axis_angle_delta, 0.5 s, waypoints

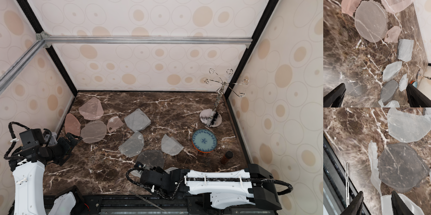R 98 -19 120, 39 45 -80, 84 -54 11, 39. L 215 327 187, 59 -23 -77, 56 -58 60, 94. Camera -114 -64 893, 63 -2 -78, 0 -100 2

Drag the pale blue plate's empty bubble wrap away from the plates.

right position: -0.5 1.2 -2.5; rotation: -0.83 -0.01 0.56 6.6; gripper: 4.0
left position: 0.0 -0.1 0.0; rotation: 0.27 -0.54 -0.80 0.3; gripper: 9.5
